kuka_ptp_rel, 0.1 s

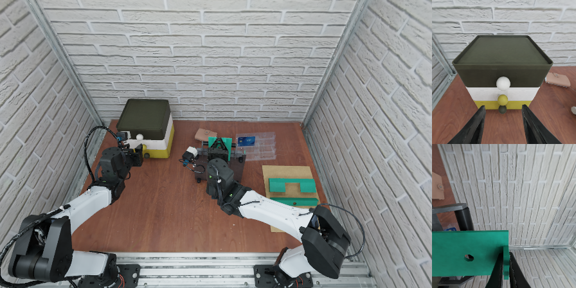R joints 52 83 55 29 56 -91, 359 -76 317, 100 -8 0, 0 0 100, 6. L joints -7 80 40 23 -5 -1, 429 269 198, 96 -3 -28, -3 -100 1, 51. Camera -124 -56 905, 63 -1 -78, 0 -100 1

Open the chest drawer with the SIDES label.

R: PTP_REL {A1 1.17, A2 -3.32, A3 -1.02, A4 -9.08, A5 2.72, A6 8.52}
R: GRIP(0.0)
L: PTP_REL {A1 0.13, A2 3.52, A3 2.76, A4 0.02, A5 0.25, A6 0.21}
L: GRIP(51.5)
